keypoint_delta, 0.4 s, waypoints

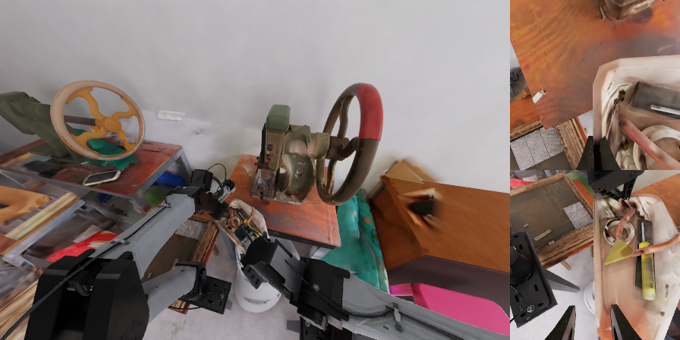R -24 487 144, -53 69 49, 68 0 73, 34. L -132 539 327, 28 88 39, 79 2 -61, 7. Camera 644, 0 69 72, 100 0 0

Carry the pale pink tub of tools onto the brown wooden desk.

R496514506502499501495500495 L501503499498501499509502491
